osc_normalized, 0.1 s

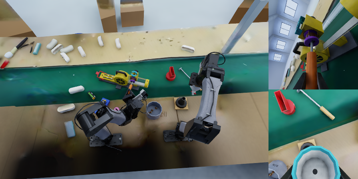R 236 -321 233, 35 -14 -93, -35 -94 1, 56. L 280 65 104, 98 5 -21, -17 -45 -88, 18. Camera -193 49 982, 48 -1 -88, -6 -100 -2

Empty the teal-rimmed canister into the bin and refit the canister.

[0.000, 0.000, 0.000, 0.000, 0.000, 0.000, 0.69, -0.019, -0.003, 0.004, -0.007, -0.002, -0.012, 1.00]
